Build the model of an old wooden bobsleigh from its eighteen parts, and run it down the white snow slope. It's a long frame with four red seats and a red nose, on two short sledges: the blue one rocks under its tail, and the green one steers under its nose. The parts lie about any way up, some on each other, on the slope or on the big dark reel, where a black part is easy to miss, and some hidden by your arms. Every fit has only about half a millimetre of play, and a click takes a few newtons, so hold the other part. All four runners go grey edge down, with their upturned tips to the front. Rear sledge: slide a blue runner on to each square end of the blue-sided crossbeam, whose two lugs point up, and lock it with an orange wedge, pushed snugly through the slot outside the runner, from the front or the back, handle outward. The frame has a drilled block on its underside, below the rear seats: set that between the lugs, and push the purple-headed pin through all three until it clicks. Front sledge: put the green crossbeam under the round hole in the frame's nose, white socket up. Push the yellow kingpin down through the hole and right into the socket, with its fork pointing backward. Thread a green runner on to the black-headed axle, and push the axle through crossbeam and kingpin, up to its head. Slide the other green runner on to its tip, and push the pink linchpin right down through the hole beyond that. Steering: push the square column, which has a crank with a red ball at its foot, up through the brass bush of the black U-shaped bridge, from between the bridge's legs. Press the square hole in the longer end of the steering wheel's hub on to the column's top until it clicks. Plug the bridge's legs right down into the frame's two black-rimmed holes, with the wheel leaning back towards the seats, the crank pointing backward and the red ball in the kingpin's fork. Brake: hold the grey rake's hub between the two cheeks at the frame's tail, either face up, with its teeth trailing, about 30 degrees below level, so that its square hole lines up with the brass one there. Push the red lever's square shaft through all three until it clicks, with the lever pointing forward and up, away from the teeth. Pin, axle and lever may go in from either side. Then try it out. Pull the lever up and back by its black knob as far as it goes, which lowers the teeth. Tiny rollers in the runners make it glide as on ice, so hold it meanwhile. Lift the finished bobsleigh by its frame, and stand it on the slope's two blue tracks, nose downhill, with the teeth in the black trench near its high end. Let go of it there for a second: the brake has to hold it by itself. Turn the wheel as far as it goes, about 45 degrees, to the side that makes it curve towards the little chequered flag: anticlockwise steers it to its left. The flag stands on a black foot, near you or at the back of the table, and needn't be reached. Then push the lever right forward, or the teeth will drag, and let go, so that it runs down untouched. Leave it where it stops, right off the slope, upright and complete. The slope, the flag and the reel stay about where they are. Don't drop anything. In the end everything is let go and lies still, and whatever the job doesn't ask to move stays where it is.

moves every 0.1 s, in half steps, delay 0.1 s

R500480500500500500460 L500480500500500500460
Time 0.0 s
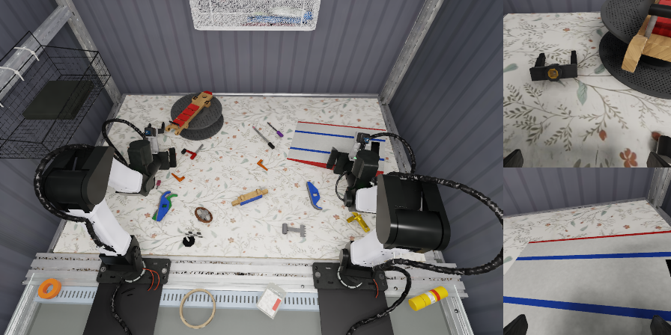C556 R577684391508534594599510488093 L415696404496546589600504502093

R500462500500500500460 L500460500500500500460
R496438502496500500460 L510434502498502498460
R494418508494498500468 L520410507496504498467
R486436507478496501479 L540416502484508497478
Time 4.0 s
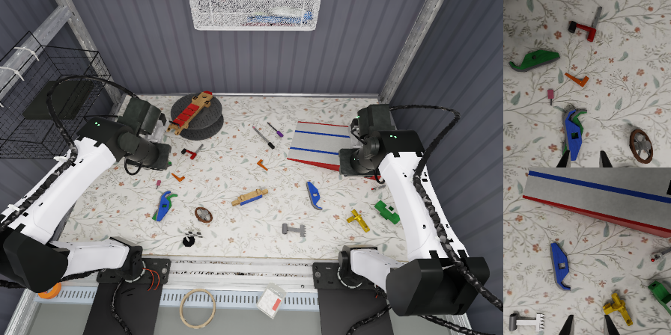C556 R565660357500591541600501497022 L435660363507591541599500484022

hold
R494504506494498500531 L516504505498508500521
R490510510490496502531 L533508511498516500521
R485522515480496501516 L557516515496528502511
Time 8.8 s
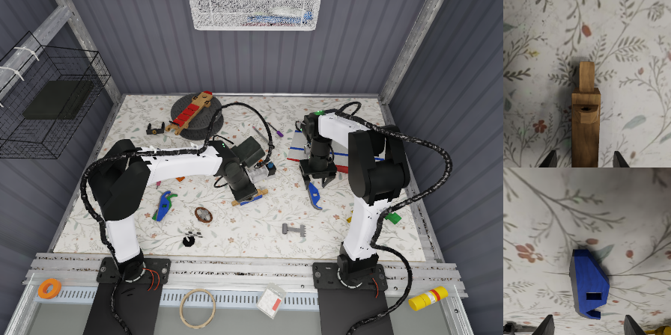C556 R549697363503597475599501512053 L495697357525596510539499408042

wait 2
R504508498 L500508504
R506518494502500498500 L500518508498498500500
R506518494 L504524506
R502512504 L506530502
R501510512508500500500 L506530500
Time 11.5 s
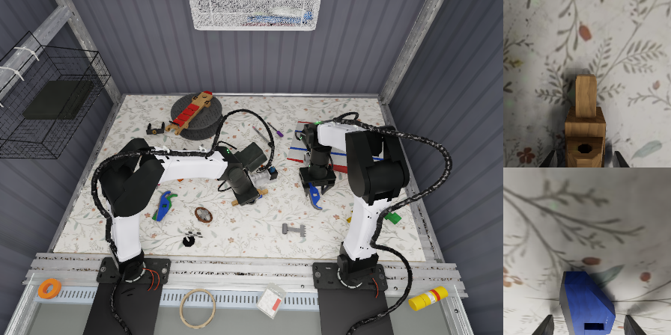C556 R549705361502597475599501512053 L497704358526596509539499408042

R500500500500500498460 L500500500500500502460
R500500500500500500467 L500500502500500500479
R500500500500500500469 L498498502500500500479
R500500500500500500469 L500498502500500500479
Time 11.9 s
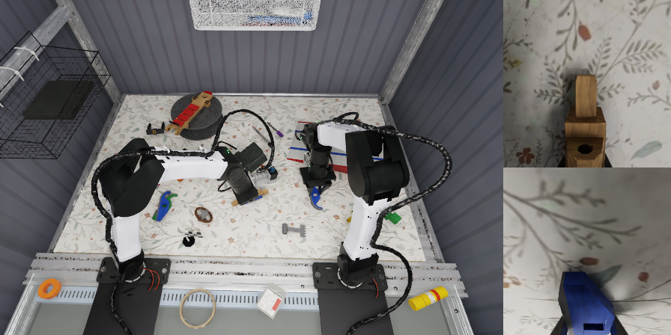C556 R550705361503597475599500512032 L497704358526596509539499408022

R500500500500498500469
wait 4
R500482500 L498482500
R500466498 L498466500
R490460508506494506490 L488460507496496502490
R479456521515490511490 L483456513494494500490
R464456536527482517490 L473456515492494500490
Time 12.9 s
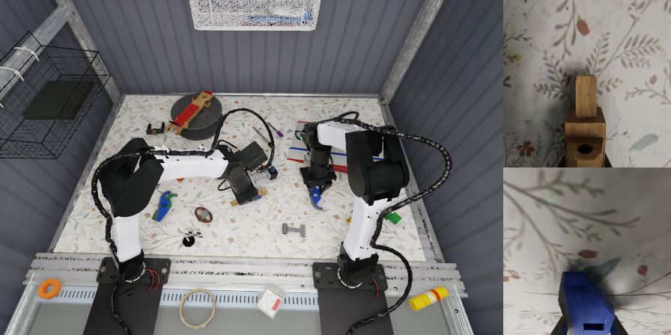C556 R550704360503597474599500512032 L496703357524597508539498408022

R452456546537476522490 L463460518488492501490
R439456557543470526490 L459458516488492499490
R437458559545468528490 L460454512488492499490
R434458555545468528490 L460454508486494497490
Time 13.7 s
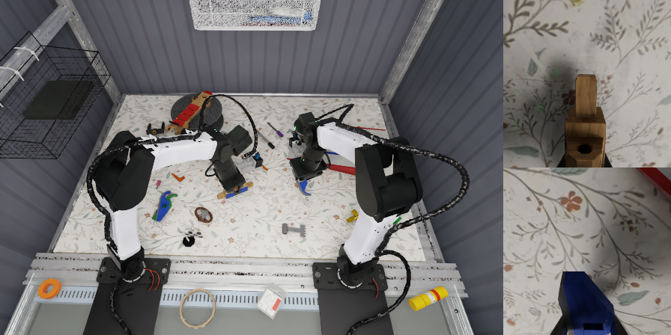C556 R537696371489599505592509537032 L484699362520598495550485414022

R426432553551464528490 L464446500486494493490
R426426551553464528490 L464446498486494493490
R424420549553464528490 L464444496486494493490
R426414545555464528490 L464444494488494493490
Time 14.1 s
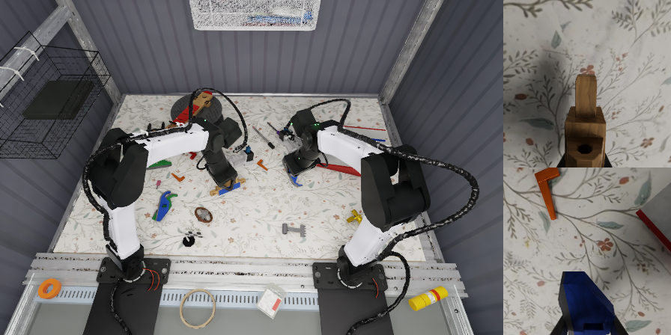C556 R530690376478595520585509553032 L478695363521597487554478419022

R426410543557464527490 L466444494488494493490
R426404537557462525490 L468444491488494491490
R426400535559462525490 L468444491488496491490
R427398531559460523490 L469446489487496489490
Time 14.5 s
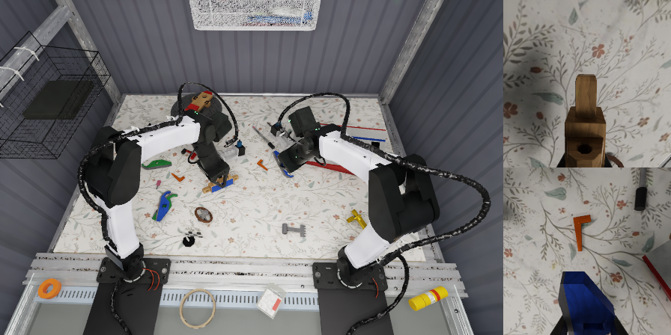C556 R522683379466588534575504566032 L473691363522596481558472424022

R429396525559460523490 L471446487487498489490
R431394521561460521490 L475446487487500487490
R433392517561460521490 L477446487489502486490
R436392511563460519490 L481448487491502484490
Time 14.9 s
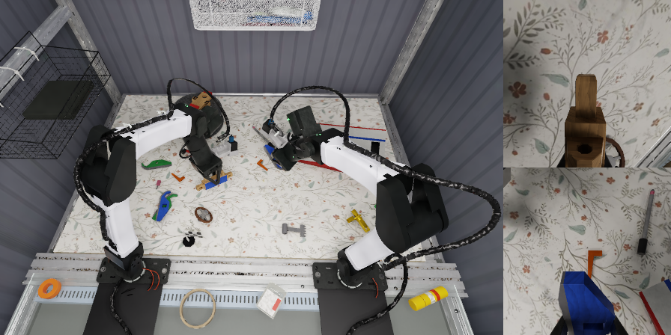C556 R515676380454578543563494578032 L468688364526594476560465428022

R438390507563460517490 L481450487491504484490
R440392501565460515490 L485450487493506482490
R442392499565460515490 L487450489495508480490
R448398494565462513490 L491454488497512478490
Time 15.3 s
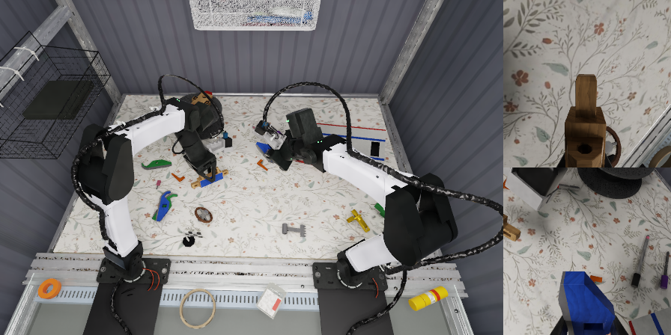C556 R509668379445567549549479585032 L466685364531591472558459429022

R452400490565462511490 L496454490497514476490
R453406486566462507490 L500456492501518474490
R455408484566462505490 L504460494503520474490
R459416484566462501490 L506468494505524472490
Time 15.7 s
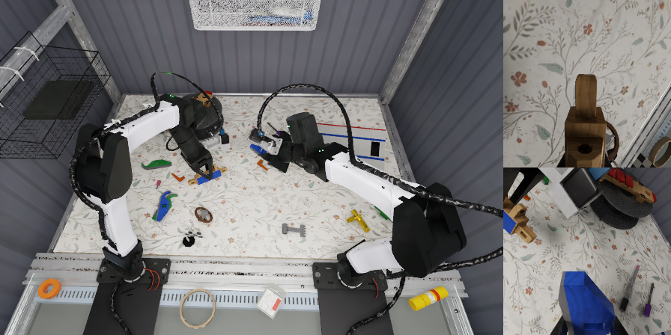C556 R504664376437558552534460585032 L465682364537588470550454427022

R465424482566464499490 L510470496507528470490
R469436481566464497490 L516476499511532467490
R473444479564466493490 L520482503513536467490
R477452481562466491490 L528490503515540467490
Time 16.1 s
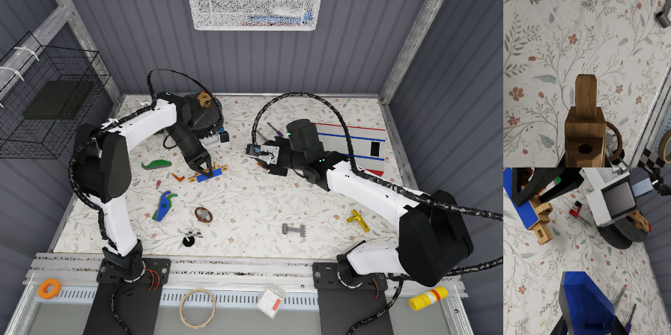C556 R502663372432552552516442580032 L466680365543585469534453419022

R479458481560468489490 L534496504518542465490
R483464483557470487490 L536496504520542465490
R483468483555470487490 L538496506524542463490
R483470487555472487490 L538496508524542463490
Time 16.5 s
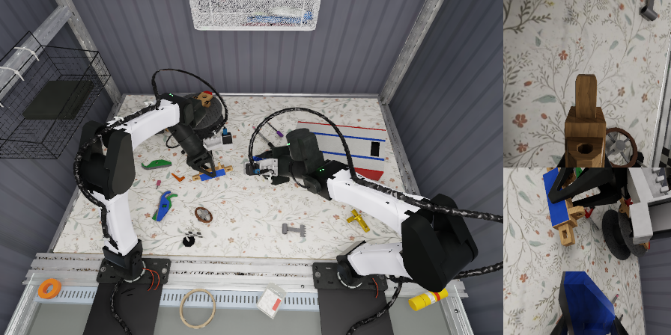C556 R501667368431552550496429570032 L469681366547582467513457411022

R485472489555472487490 L540496506526544463490
R483474489555472485490 L540498506526544463490
R484474491555474487490 L540496506526544463490
R482472493554474490490 L538494506526540463490
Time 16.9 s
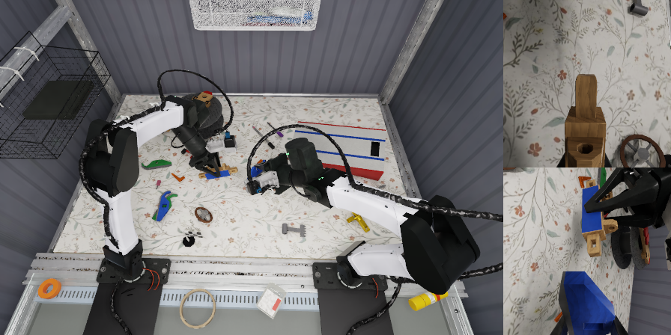C556 R501673364431554548477421557032 L473684368551579467490467406022

R482470497552476492490 L538492504524538465490
R474466505546482496490 L532488503521530469490
R470462511540486500490 L528488499515524475490
R469462515534490504490 L522486499511518479490
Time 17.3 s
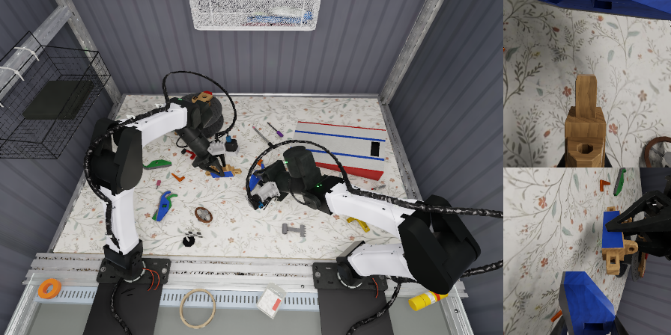C556 R500677361431555547463417542033 L476685370555577467471480406022

R473464517528494507490 L520486497507514484490
R473464515524496509490 L516486495503510486490
R471460517521496511490 L516486495501506488490
R469460517519498513490 L514484495499504488490
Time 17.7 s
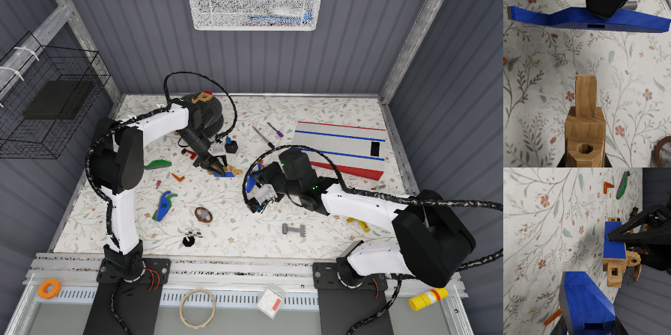C556 R498678361431555548459416536033 L477685370556576467466485407022

R469460517519498513490 L514484493497504488490
R471452517519498515490 L512486493498504490490
R475448517519498515490 L508490494498502494490
R479446517519498515490 L502494494
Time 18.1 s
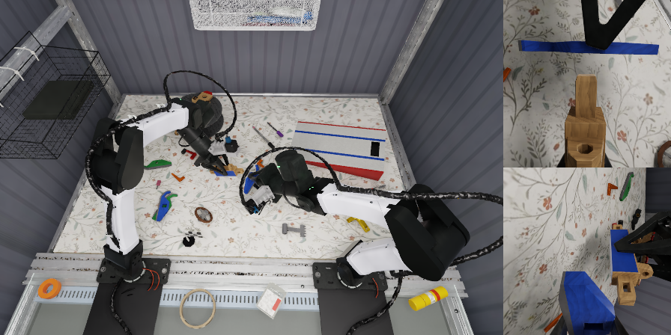C556 R497680362432555548458417536033 L479684370559574467463487408022

R479446515519498515490 L498498496
R479446515519498515490 L498500496
R479448515517498515490
R481452513517498513490
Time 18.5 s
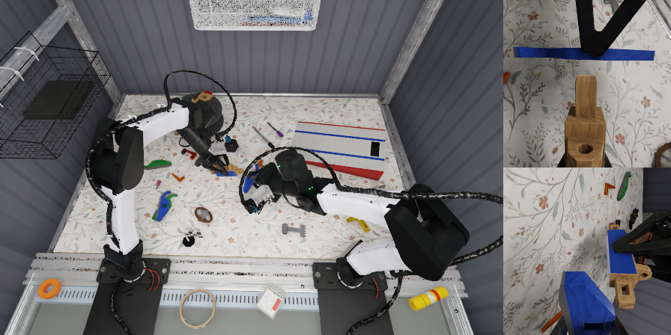C556 R496679362431554549459416534033 L479683369560573466463487408022

R485458513513498511490
R488466509510500510490
R492472508506500506490
R496482504504500504490
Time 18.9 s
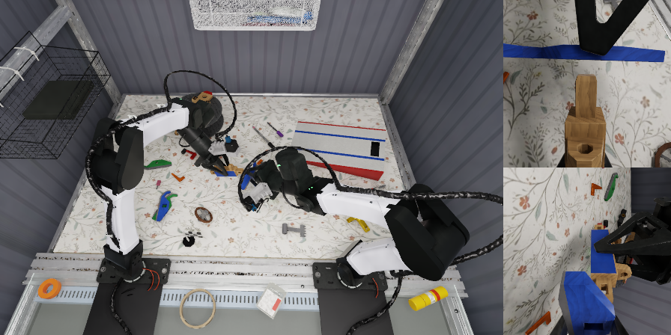C556 R494676363429549551462413530033 L479683369560573465463487408022

R498488502
R502496500
hold
hold
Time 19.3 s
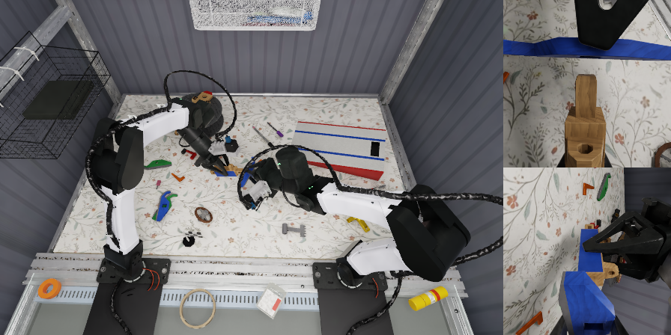C556 R494673364428546552463411528033 L479683369560573465463487408022

hold
R502504498
R502504498
R502504498
R502504498
R502506498
R502506498
R502508502496500498490
R502510506496498496490
R498510506496498496490
R492510504
R488514503
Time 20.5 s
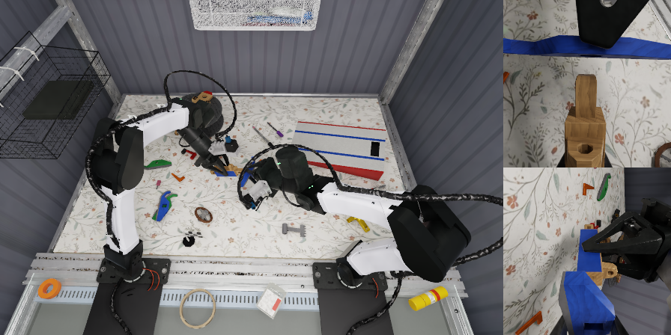C556 R494673364428547551463412528033 L479683369560573465463487408022

R490518502
R492512504
R492506504
R492504504
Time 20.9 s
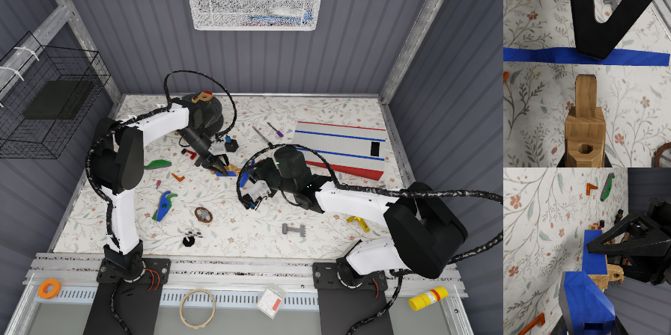C556 R493674364429548551462412529033 L479683369560573465463487408022

R494504504
R494506502
R494502502
R496500502
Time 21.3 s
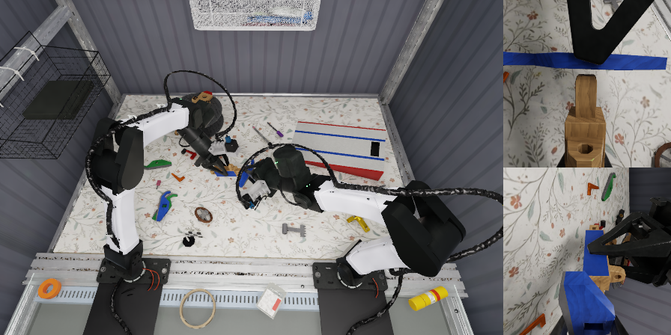C556 R493675365429549550461413530033 L479683369560573465463487408022

R496498500
R498496500
R498496500
hold
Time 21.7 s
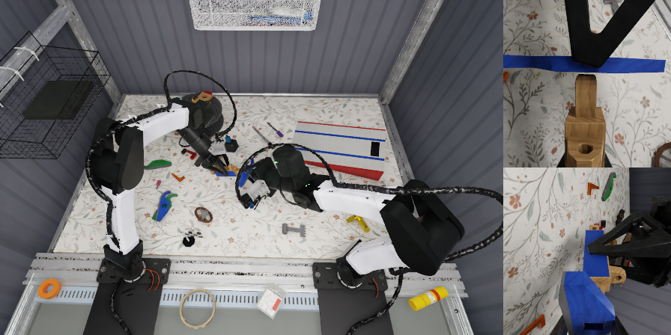C556 R493675365429549550461413530033 L479683369560573465463487408022

hold
hold
hold
hold
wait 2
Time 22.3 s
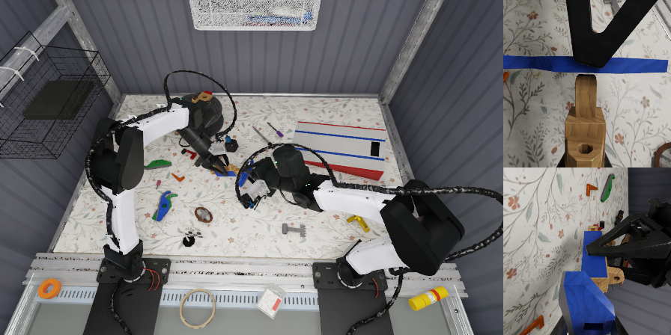C556 R493675365428548550462413530033 L479683369559573465463487408022

hold
hold
hold
hold
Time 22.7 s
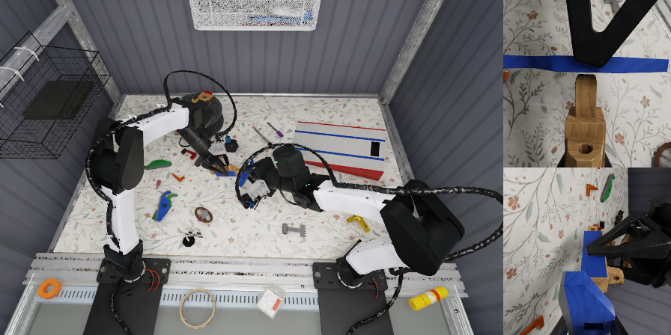C556 R493675365428548550462412530033 L479683369559573466463487408022

hold
R500502500
hold
R498502500
R496504500
R496504500
R494504500
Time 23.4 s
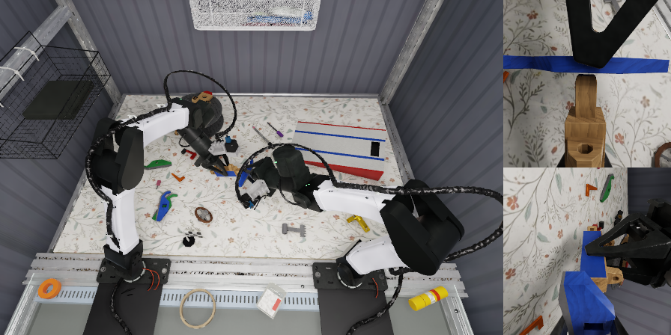C556 R492675365428548550462412529033 L479683369559573466463487408022

R496502502
R496502502
R496504502
R494504502
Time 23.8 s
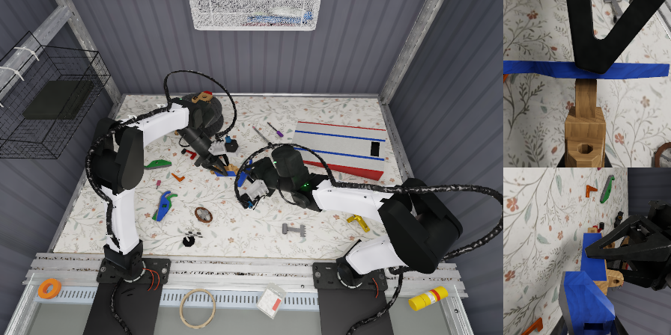C556 R492675365428548550462412529032 L479683369559573466463487408022

R494504502
R496504502
R498502502
hold
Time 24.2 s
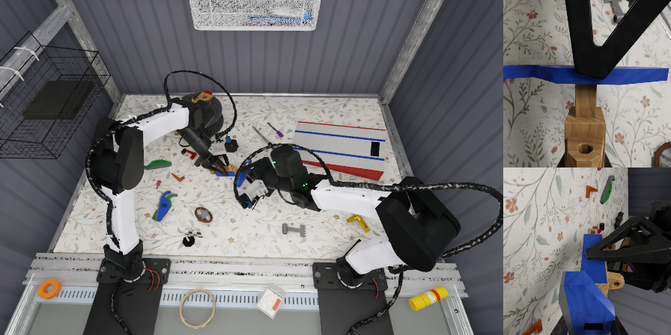C556 R491676365428548550461412529033 L479683369559573466463487408022

hold
hold
R492506502
R486508505
R482510507
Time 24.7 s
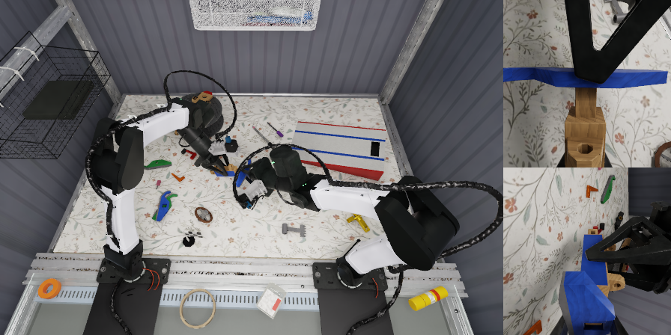C556 R491676366428548550461412529032 L479683369559573466463486408022

R484508505
R490506504
R494504502
R494502502
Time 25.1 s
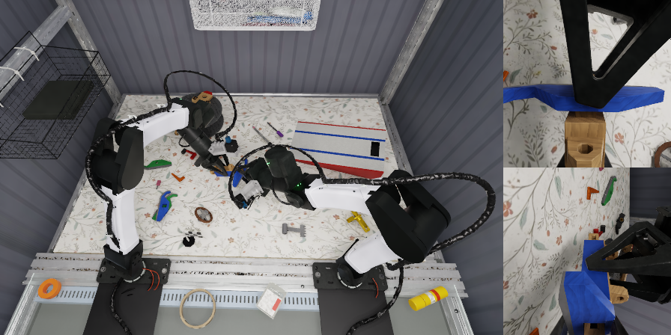C556 R488677366428548550461413528033 L479684369559573466463486408022

R494504502
R492504502
R492504502
R492504502
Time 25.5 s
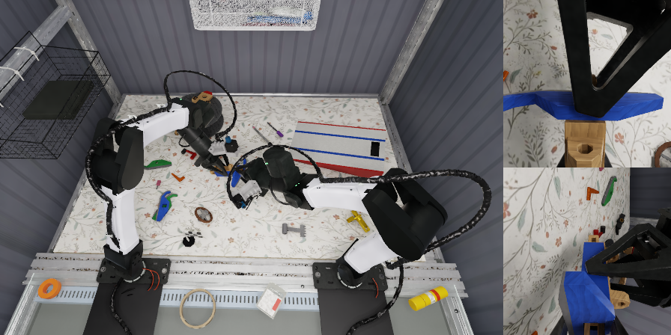C556 R487678367428548550461413528033 L479684369559573466463486408022

R494504502
R494502502
R496500502 L504496498
R496500500 L504496498
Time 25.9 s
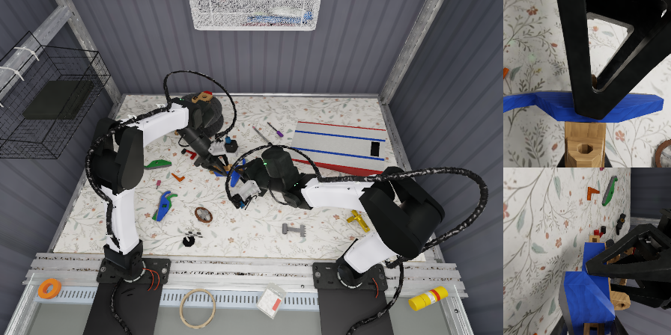C556 R487678367428549550461413528033 L478684370558574466463487408022

R496500500 L504496498
L504496498
L504496498
L504496498
L506496498
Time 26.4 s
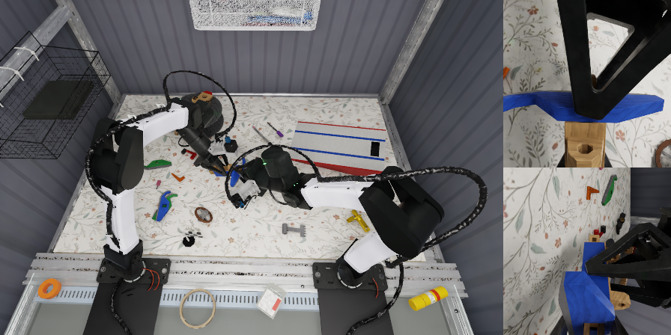C556 R486678367429549551461413529033 L478684370559574466464487408022

L506496498
L504496498
L504496498
L504496498
L504496498
L504496498
R502500498500500500523 L504496498
R504498500500500500523 L504496498
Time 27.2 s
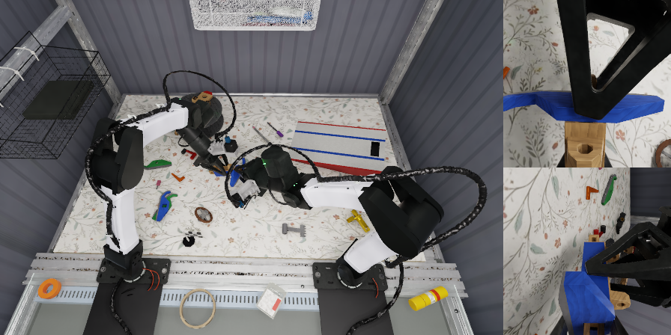C556 R486678367429548551462413530032 L478684370559574466464487408022

R506498500500500500520 L504496498
R514500501 L492504504
R514498501 L492504504
R514498501 L492504504
R514498501 L492504504
R514498501 L494504504
R514500501 L494504504
R512500501 L494504504
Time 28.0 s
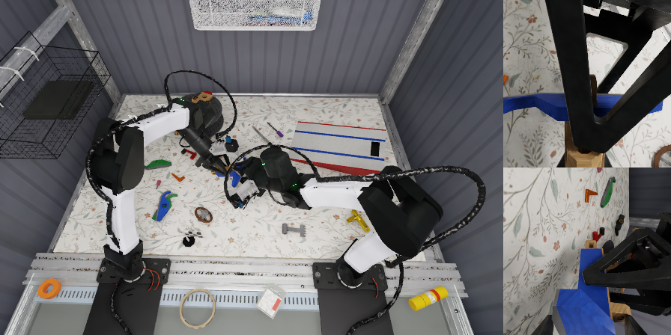C556 R485678367428548550462412529054 L480683369560572465463486408022

R510500500 L494504504
R510502500 L496502504
R510506500 L496504502
R508512498 L496502502
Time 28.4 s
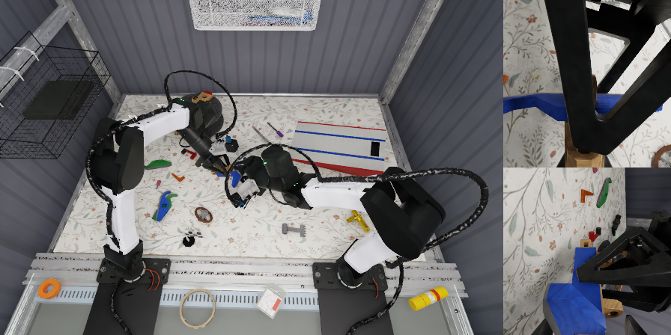C556 R486677367427547550463412528054 L480683369560572465463486408022

R508514496 L496502502
R506514496 L498502502
R504510496
R502506500
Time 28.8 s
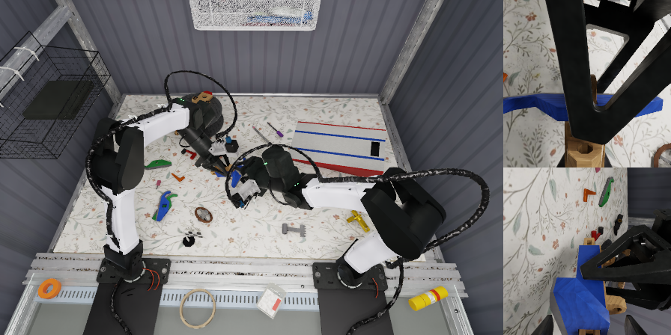C556 R486678367428548550462412529054 L479683369559572465463486408022

hold
hold
hold
R514492491
R525484483
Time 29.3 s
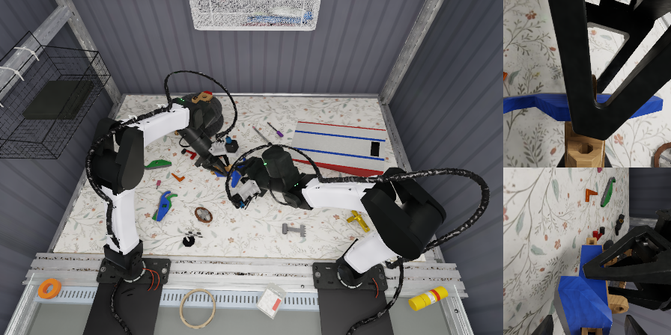C556 R487678366428548550462412529054 L479683369559573465463486408022

R541466476496502500500 L498496504
R547452474494504502500 L496490506500498498490
R536442492482514509500 L496474508502498494490
R521442511473522513500 L494458508500496492490
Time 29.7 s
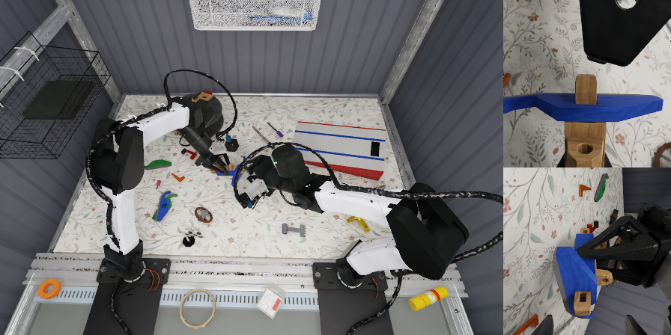C556 R492672364428547552463412529054 L479683369559573466463487408022

R507438530463528520500 L494444508501494488490
R502420540463532526500 L496432506501494486490
R506416540461534530500 L498424500501496482490
R508420536459536532500 L500414498501496480490
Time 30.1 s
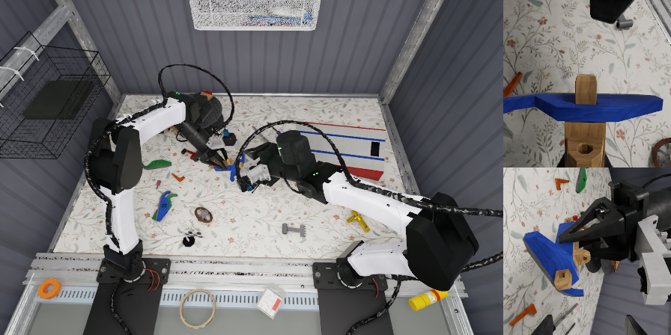C556 R495659368431547555476413544054 L478678372561572468465488407022

R513422531459536532500 L500412498501496478490
R515420529459536532500 L498412494501496478490
R519420527459536532500 L498414492501496476490
R519418525461536534500 L498414490503498476490
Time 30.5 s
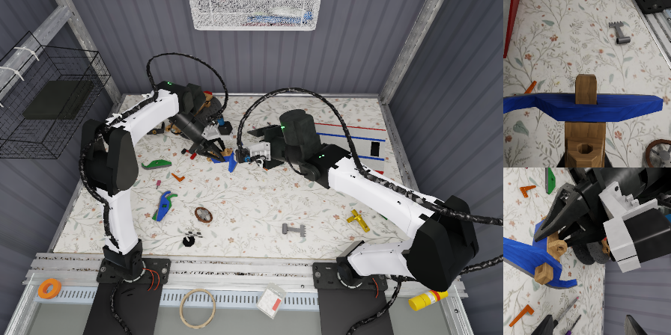C556 R497646373433545559498419559054 L478668373566569470467491406022

R521424521461536534500 L498412490503498476490
R523426519459536534500 L498412490505498476490
R525432519459536534500 L497416488503498478490
R527434519459536534500 L495420486503498478490
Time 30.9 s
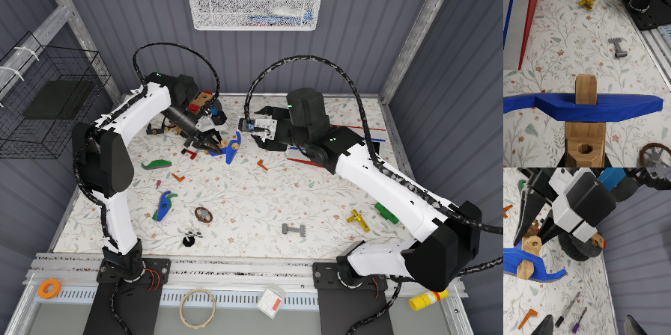C556 R499633375435544562518429568054 L477660373570566472469494405022

R525444515459536534500 L495426486503498480490
R525450515457536534500 L495432486503498480490
R523460515457536532500 L495436486503498480490
R521466517457536532500 L495440488505500482490
